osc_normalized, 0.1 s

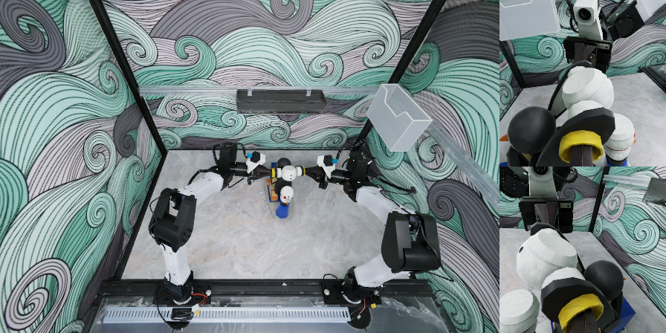R 380 -158 248, 33 94 -11, 93 -31 18, 0. L 370 -19 246, 0 -99 -13, -99 1 -13, 0. Camera -138 68 869, 66 -1 -75, 0 -100 0

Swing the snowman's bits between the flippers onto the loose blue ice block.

[0.000, -0.001, 0.002, -0.001, 0.006, 0.000, 1.00, 0.002, 0.001, 0.002, 0.000, 0.000, 0.000, 1.00]
